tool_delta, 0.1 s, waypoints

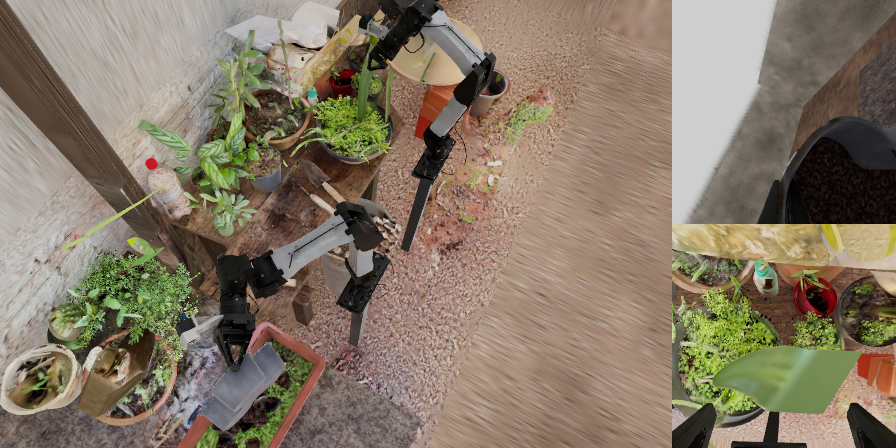R 132 1047 1152, -42 88 21, 47 2 88, 95. L -201 946 182, 14 -5 -99, -41 90 -11, 7. Camera 1361, 0 88 47, 100 0 0

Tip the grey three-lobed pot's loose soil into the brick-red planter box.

R500500500 L487514490490492500493
